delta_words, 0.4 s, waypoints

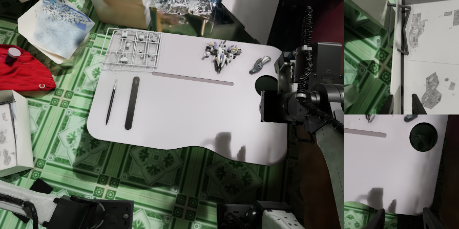R 232 549 201, 1 94 33, 100 0 -3, 47. L -781 850 180, -36 87 35, 92 25 31, 22. Camera 716, -1 95 32, 100 1 0

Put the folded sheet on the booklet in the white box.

R right 0 open 1 L right 9 up 20 near 10 tipnear 1 open 1
